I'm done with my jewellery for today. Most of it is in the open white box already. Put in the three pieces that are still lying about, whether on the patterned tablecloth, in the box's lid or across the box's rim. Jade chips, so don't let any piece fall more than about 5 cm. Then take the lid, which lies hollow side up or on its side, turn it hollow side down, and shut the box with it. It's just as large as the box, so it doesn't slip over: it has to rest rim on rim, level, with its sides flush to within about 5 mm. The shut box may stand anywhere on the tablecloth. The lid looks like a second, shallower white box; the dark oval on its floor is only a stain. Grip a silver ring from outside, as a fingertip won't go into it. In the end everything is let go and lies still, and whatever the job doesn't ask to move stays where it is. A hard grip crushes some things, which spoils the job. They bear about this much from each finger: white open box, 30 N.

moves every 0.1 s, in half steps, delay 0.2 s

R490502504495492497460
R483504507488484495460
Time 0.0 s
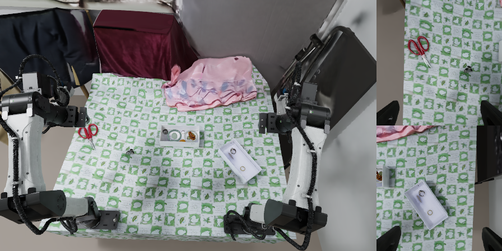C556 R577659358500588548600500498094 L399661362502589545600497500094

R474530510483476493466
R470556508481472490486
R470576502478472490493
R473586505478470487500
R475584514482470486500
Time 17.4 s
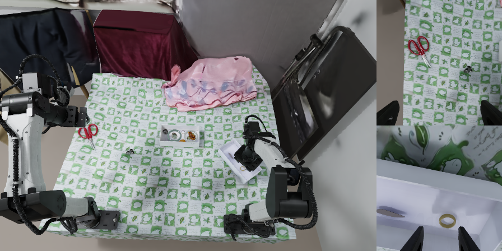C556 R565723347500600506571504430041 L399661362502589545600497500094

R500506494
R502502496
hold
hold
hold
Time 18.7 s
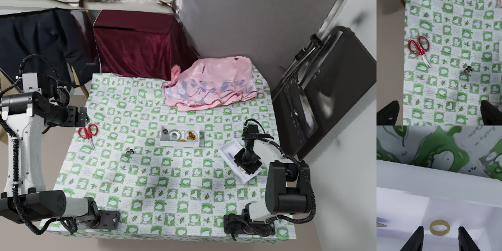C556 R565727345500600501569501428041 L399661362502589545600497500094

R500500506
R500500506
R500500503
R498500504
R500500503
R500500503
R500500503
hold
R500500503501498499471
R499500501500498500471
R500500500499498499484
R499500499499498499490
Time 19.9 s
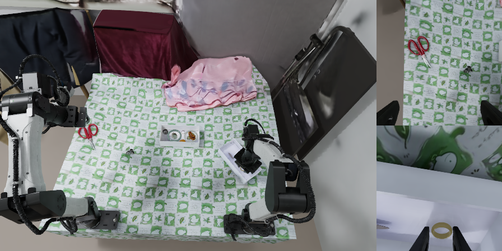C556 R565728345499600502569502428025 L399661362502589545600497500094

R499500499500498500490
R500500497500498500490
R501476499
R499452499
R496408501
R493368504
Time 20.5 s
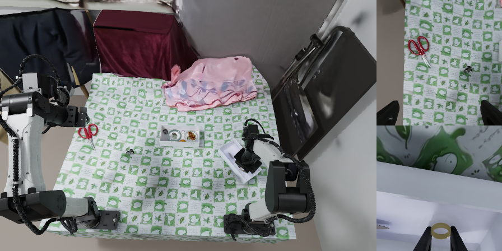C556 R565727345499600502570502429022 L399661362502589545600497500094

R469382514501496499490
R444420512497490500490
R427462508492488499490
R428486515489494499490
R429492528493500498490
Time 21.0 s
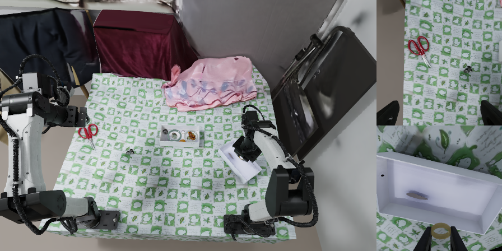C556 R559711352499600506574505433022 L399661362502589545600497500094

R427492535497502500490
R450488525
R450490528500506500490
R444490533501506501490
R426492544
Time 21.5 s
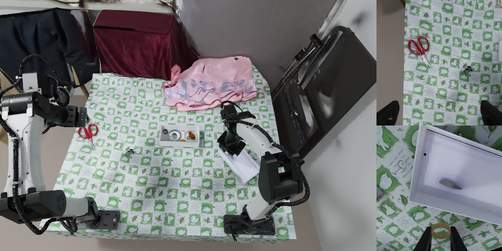C556 R546712358499600502579502438022 L399661362502589545600497500094

R444492531
R444492531501508501490
R440492535501510501490
R425492545501510501490
R444492531500510500490
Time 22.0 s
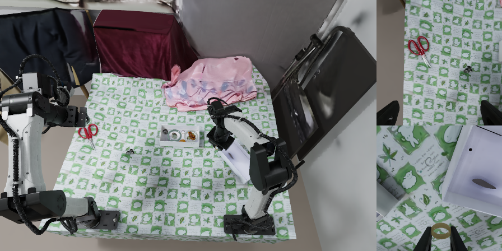C556 R534714365499600503579503439022 L399661362502589545600497500094

R447494525497512500490
R445492525497512500490
R428494537497512500490
R446494518497510500490
R449496515496512498490
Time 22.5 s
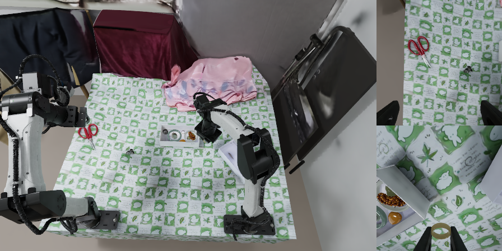C556 R521715374497600505577505437022 L399661362502589545600497500094

R449496518495514497490
R436496533496514498490
R449498518496512498490
R461498505493512498490
R472494501492514497490
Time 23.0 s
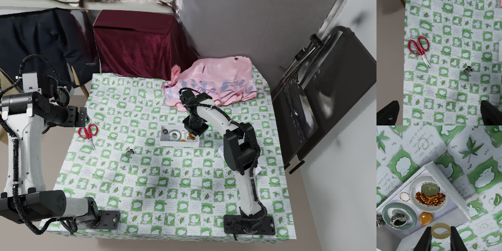C556 R508716383496600507575508434022 L399661362502589545600497500094

R468492507495512497490
R472496501493510495490
R478498493492508497490
R485498492492508497490
R489496491493508495490
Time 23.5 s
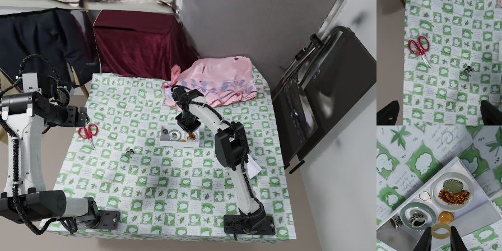C556 R501716387496600507572508431022 L399661362502589545600497500094

R488496492493508495490
R485496492493508495490
R485498492493506495490
R494498487493506495490
R501498483493506495490
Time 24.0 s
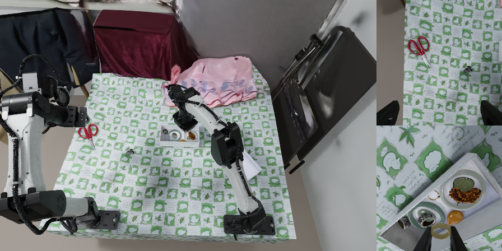C556 R498717390495600507571508430022 L399661362502589545600497500094

R503496482493504495490
R501496483493504495490
R502496485495504497490
R501496486495504497490
R501496486495504497490
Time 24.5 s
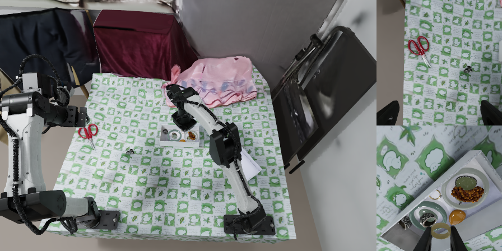C556 R497717390496600506570507429022 L399661362502589545600497500094

R499496490
R500498494
hold
hold
hold
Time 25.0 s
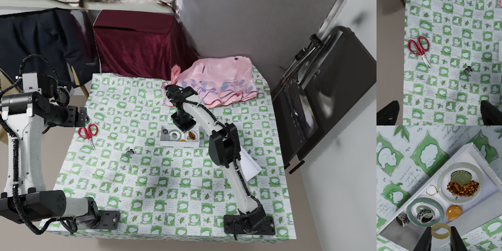C556 R497716388498600504569505428022 L399661362502589545600497500094

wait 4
R497518505504500502490
R494532508
R492542509505500503490
R488526513508500506490
R491520511508500506490
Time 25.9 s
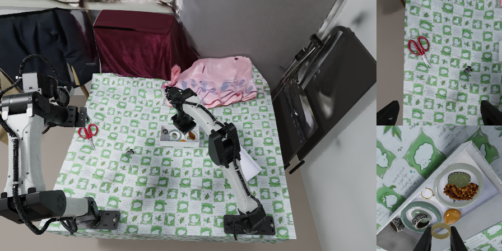C556 R497720387499600502569502428022 L399661362502589545600497500094

R492512509507500505490
R496510504505500503490
R496508504505500503490
R499510501
R499510501504500502490
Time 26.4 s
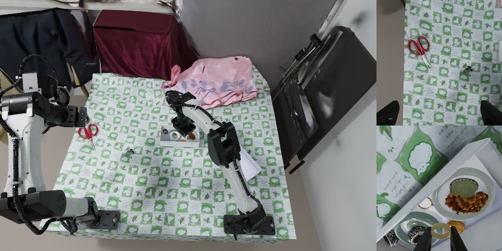C556 R497725387499600502569502428022 L399661362502589545600497500094

R497506503
R496498504505500503490
R497498505505500503490
R496498504505500503490
R496498504505500503490
R496498504505500503490
R496498504505500503490
R497498505
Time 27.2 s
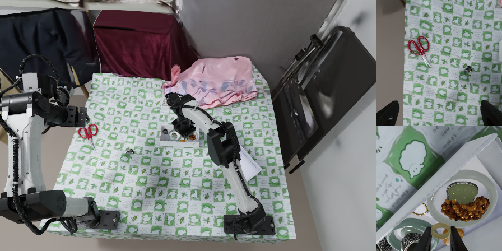C556 R498728386499600501569501428022 L399661362502589545600497500094

R497498505
R496480504505500503514 L515504502493496495473
R496462504505500503512 L530508503486492491473
R496450504505500503509 L539534505481488487486
R497440505 L538556501478484487500
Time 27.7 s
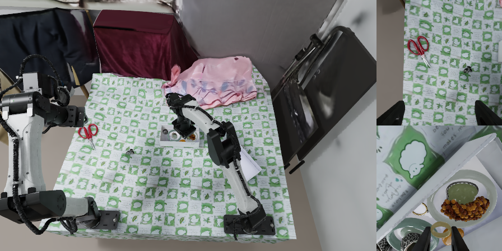C556 R498728386499600501569501427029 L400661363503589544600496500075

R497436503 L536576495477480489500
R502448496 L524566497481482493500
R519448488 L522562507486482496500
R536444484 L522564513487480498500
R551432482 L529582512483480496500
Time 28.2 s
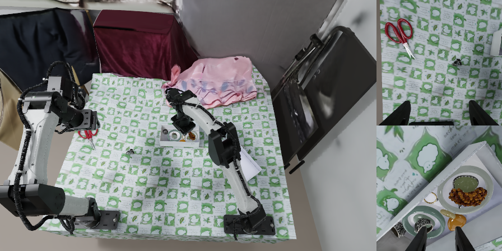C556 R497721388498600504569504428033 L409672362509594532599489506068

R546430483 L521566511485482498500
R566434484504502502500 L520566514486480499500
R580450482 L523568514487480501500
R593464479504502502500 L531582510483480502500
R570466497508500503500 L521568508486482502500
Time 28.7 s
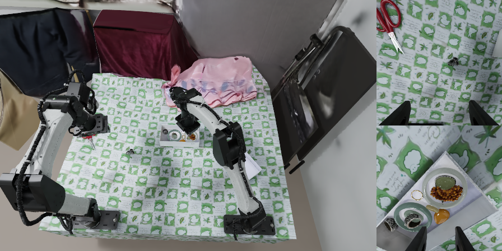C556 R504717384500600501568501427033 L416684363510597523598486515068

R563464505512500508500 L521566511486480505500
R565468501514500507500 L522570510487478506500
R580470491512500505500 L528584507483478507500
R564466500512500505500 L520572504484482506500
R565466504514502507500 L512556508490482506500
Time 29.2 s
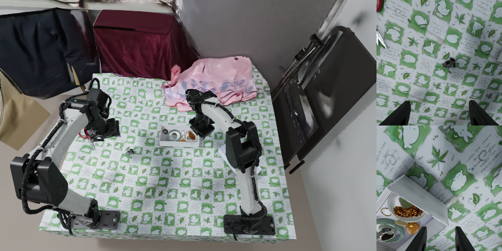C556 R519717379501600497565497424033 L423698364509599514596488524068

R569472500514502507500 L509544508493484507500
R586476488511504504500 L512548505493486507500
R565472496511502504500 L508542501491488508500
R562470498514502504500 L507544499491488508500
R567474494514504504500 L507544502491488508500
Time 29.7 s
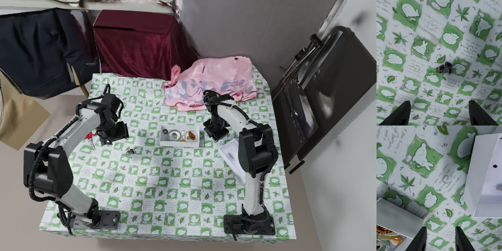C556 R534716376501600497561497421033 L428707366507599509595490531068

R583478485511506504500 L511552501490488509500
R570474494511506504500 L506544498491490508500
R538474504513500502500 L503558497492490509500
R511476506513494502500 L501564499494490508500
R500480503510494502500 L503574500494492508500
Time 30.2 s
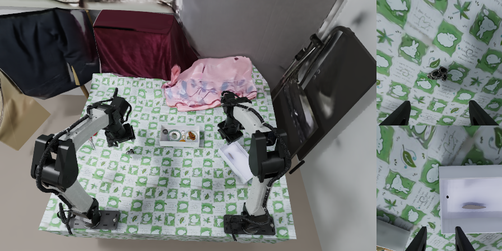C556 R548715374500600498555499416033 L432714368506600506593492535068

R500478503510494502500 L504568499494494508500
R500478503510496502500 L501556501497494508500
R500478503510496502500 L499540501498494507500
R501480501508496501500 L492534494497494508500
R501488501506498500500 L485532486492494509500
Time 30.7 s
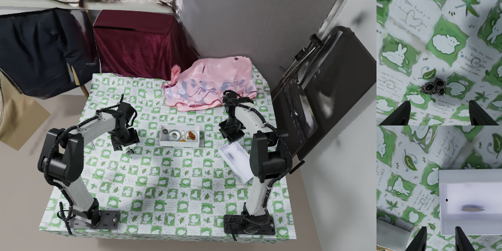C556 R549715374499600500556500417033 L435724368505600505592493538068

L483532481490496509500
L480534478488496511500
L479532476488496511500
L479532476488496511500
L480528478490496509500
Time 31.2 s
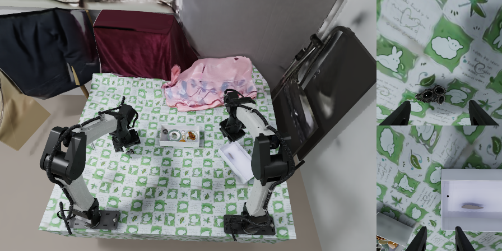C556 R549712374499600503557503418033 L435727368504600505592494539068

L481524479490498509500
L483518481491498508500
L485516484491498508500
L485516484491498508500
L485516484491498508500
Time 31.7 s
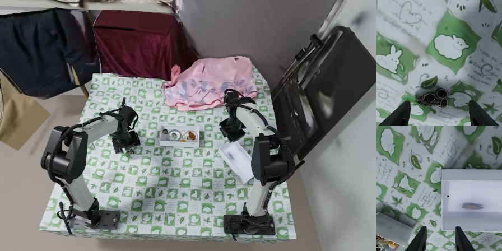C556 R549712374499600503557503418033 L434729368504600503592495539068

L485514484493498507500
L488508487494498505500
L491504490496498504500
L495500494
L495500494
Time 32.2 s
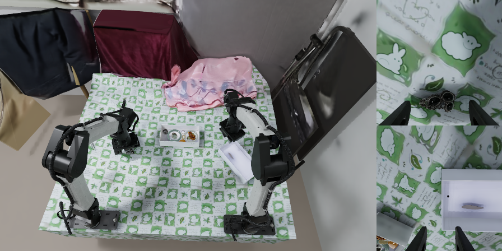C556 R549712374499600503557503418033 L433731366501600501592498540068

L496500493
L498500494
hold
hold
hold
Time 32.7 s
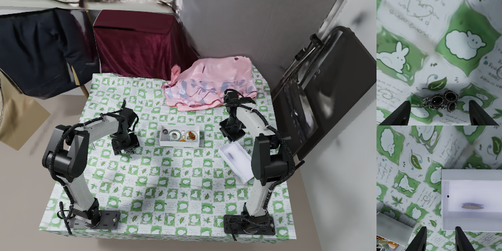C556 R549712374499600503557503418033 L433731366500600500592500540068

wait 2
L500506500
L499510499
L500512497
L501510501
L504504507
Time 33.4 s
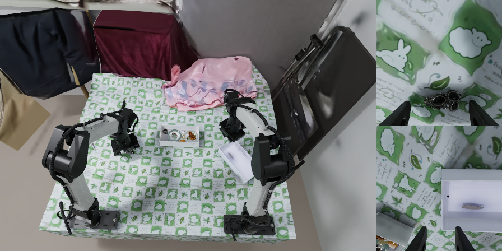C556 R549712374499600503557503418033 L432732365500600499592501540068

L504504507
L504504507
L505504509
L504504510
L502504509
L504504507
L504504507503500500460
L505504509503500500460
L502504509503500500480
L502504509503500500488
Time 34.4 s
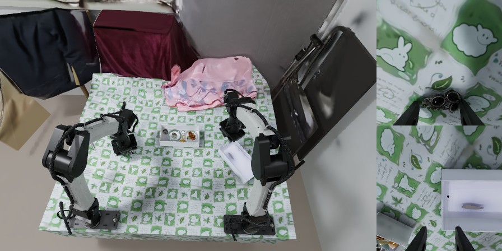C556 R549712374499600503557503418033 L432732364500600498591501540044

L504504507503500500488
L502504509503500500488
L504480507
L504456507
L505412509
L509372513
L538378522509504498490
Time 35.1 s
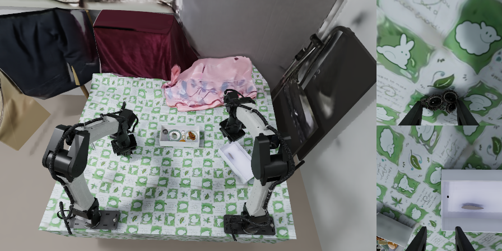C556 R549712374499600503557503418033 L432731364499600497591502541040

L561402518510506496490
L573436510506508498490
L584460511503508497490
L587476519503504497490
L588488524503504497490
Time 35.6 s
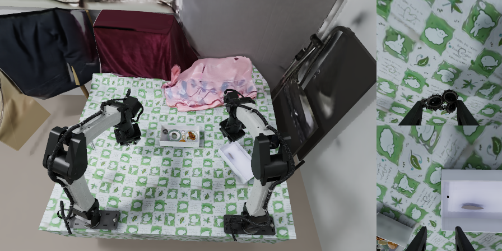C556 R549712374499600503557503418033 L440715369500600501592499538040

L592488525504502496490
L593486527506500495490
L593484530507500493490
L595484528505498493490
L596486527505498493490
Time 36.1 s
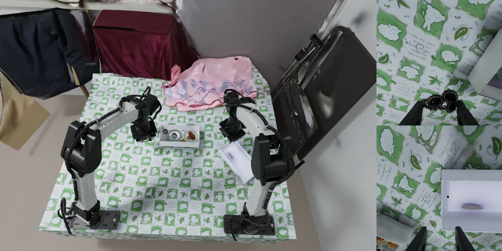C556 R549712374499600503557503418033 L457715373501600502593498536040

L595486526505496493490
L595486520503496495490
L595486520503496495490
L588486518503496495490
L563488508
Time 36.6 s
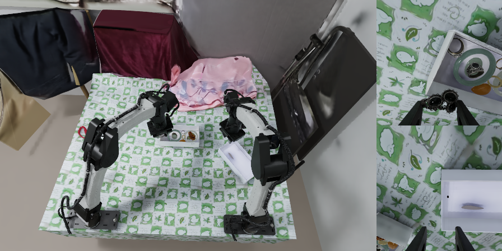C556 R549712374499600503557503418033 L474715380504600505593495537040

L551488503500496497490
L547488501
L549488504502498496490
L544492504
L538492498500500497490
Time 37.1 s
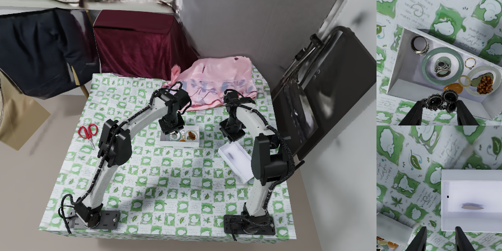C556 R549712374499600503557503418033 L486715384505600507592492539040

L536490498
L531490496
L530490495500500497490
L530492495
L530492495
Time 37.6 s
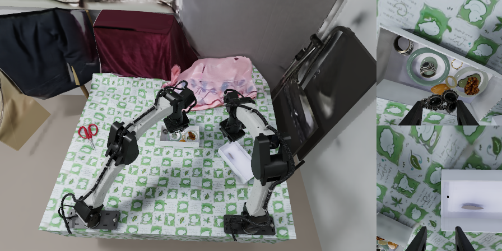C556 R549712374499600503557503418033 L491715386506600507591492541040

L524492494
L518494490
L512494487
L513492491
L515492492
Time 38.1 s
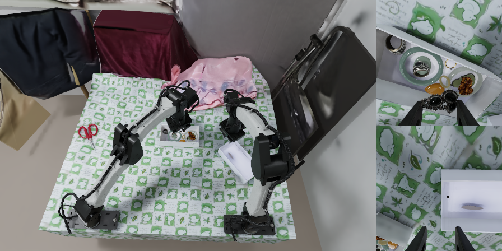C556 R549712374499600503557503418033 L493715386506600507591492542040

L515492492
L515492492
L512496495
L507498499
hold
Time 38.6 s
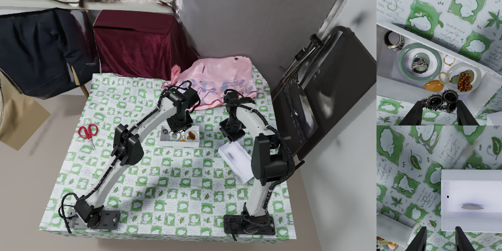C556 R549712374499600503557503418033 L494714385506600507591492540040

hold
hold
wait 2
L507520505500500497490
L512532511504500496490
L516542512506500495490
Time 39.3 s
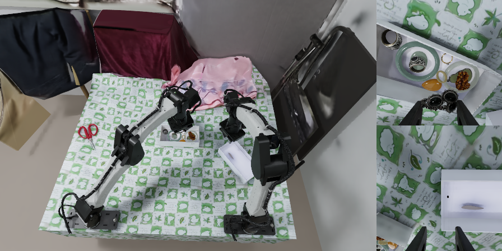C556 R549712374499600503557503418033 L495714385507600507591491540040

L520522517509500492490
L519500521512500489490
L516492518512500489490
L508498509509500492490
L505494506507500493490
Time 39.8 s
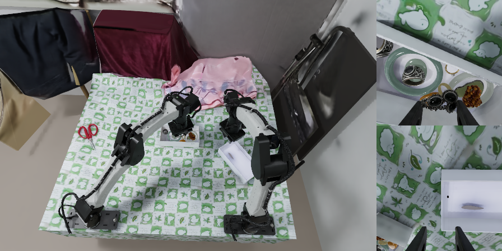C556 R549712374499600503557503418033 L495723385505600505591494541040

L508484509509500492490
L505488509507500493490
L502494506506500495490
L504494504506500495490
L505492506506500495490
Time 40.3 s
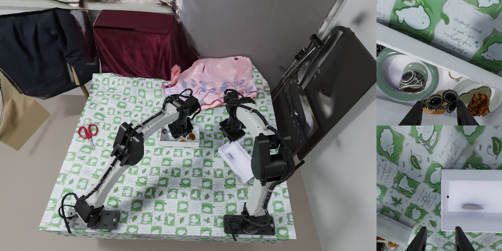C556 R549712374499600503557503418033 L495726385504600505591494541040

L505492506506500495490
L505492506506500495490
L504492504504500496490
L504492504504500496490
L504492504
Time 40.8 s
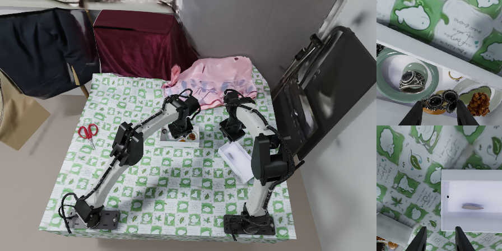C556 R549712374499600503557503418033 L495726385505600505591494541040

L503492503
L503492503
L503492503
L503494503
L503494503
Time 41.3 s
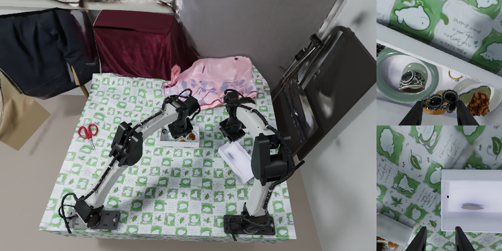C556 R549712374499600503557503418033 L495726385505600506591493541040

L503494503
L503494503
L503494503
L501494501
L499494499
L499496499
L499494499
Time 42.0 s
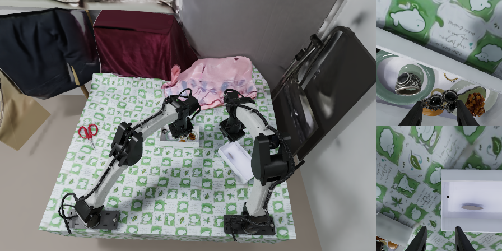C556 R549712374499600503557503418033 L495726385507600507591491540040

L499496499
L499496499
L499496499
L499496499
L499496499
L499496499
L497496500
R498526507504498502493 L499478499500500500514
R496554517507498502493 L499460499500500500511
R497572508504498502500 L500444500500500500509
R498572504501498501500 L499442499
R497544508 L498462480510504502500
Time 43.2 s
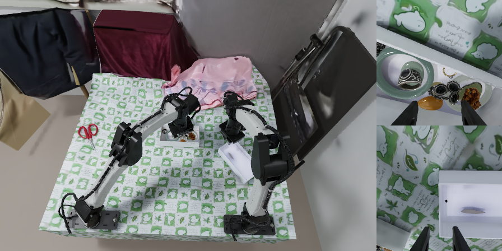C556 R549717373499600502557502418027 L496722386508599509591489540050

R496518514507498502500 L500494460521506506500
R495502518508498503500 L503506452532508503500
R496500514507498502500 L533474476552508489500
R497500508 L548452503565506477500
R497500508 L546450513568502474500
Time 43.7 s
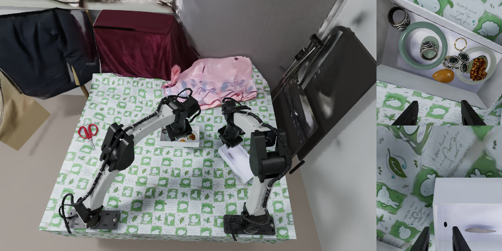C556 R549725373499600501557501418027 L493715376505599513593490536050

R497500505 L542456511565500474500
L542460508564498473500
L541456507561496470500
L544450501562494467500
L543442500560492463500
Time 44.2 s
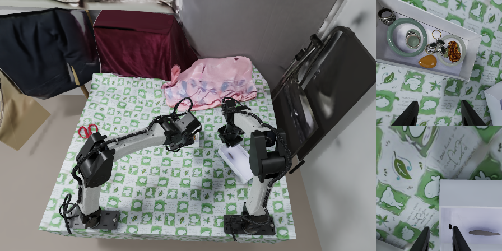C556 R549725374499600503557503418027 L498708368518588543592470523050

L541438498561490460500
L540438497558488457500
L539434495555486454500
L539432492551484449500
L536426489549482446500
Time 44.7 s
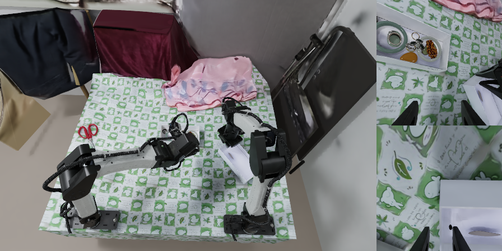C556 R549725374499600503557503418027 L503703361532568565586450510050

L532426491543482446500
L526428493537482448500
L520436496533482452500
L511448504524484463500
L507454502519486467500
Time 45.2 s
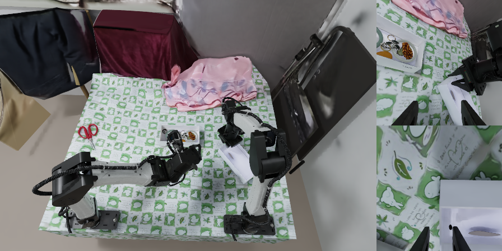C556 R549725374499600503557503418027 L510696355543544579572430500050

L504462502517486471500
L503470497514488474500
L505472493513488475500
L503476495513490475500
L502480496513488475500
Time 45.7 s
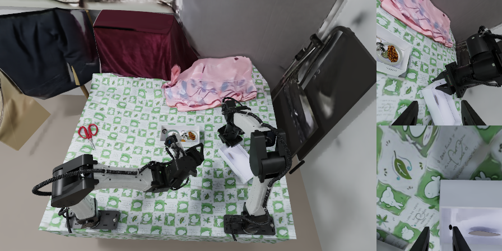C556 R549725374499600503557503418027 L512690353545531584561421496050

L500486497511490479500
L499490501508490485500
L498498504506492489500
L497504505505494493500
L497506505504494496500
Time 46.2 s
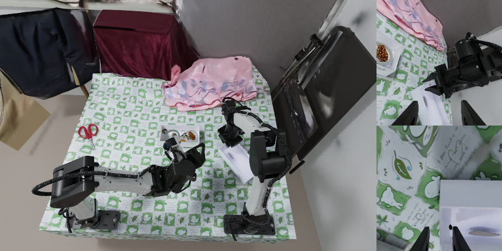C556 R549725374499600503557503418027 L513686351545523586553416494050

L498508504504494496500
L498508504504494496500
L498510504503496497500
L503512503
L503512503
